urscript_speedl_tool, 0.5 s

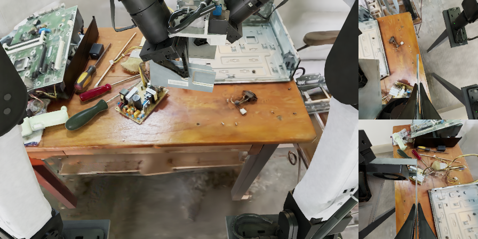R 51 341 456, -64 76 5, 10 2 99, 3. L 16 341 359, 46 88 -11, -18 -2 -98, 3. Camera 548, 2 81 58, 100 -2 0

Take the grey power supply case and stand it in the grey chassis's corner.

speedl(in_tool([-0.002, 0.001, 0.000, 0.00, -0.01, 0.00]), a=5) # right
rq_move(255) # right
speedl(in_tool([0.001, -0.001, -0.001, 0.01, 0.01, -0.01]), a=5) # left
rq_move(140) # left
